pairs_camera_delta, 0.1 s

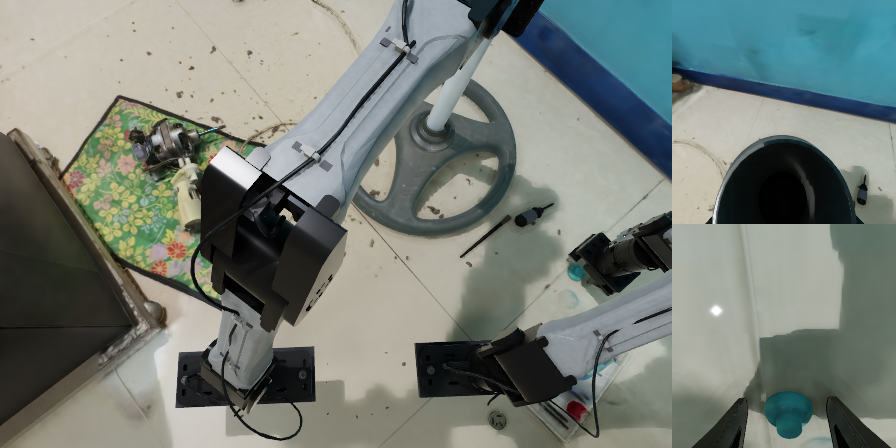R 519 95 846, 0 26 96, 61 76 -21, 58. L 212 -295 492, 48 -48 74, 81 57 -15, 46. Camera 846, 1 -27 -96

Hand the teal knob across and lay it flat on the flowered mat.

R: position x=-5 y=+2 z=-11 rotation rx=-0.4 ry=-0.4 rz=+0.1 grip=+1 | L: rotation rx=-0.1 ry=-0.1 rz=-0.1 grip=-6
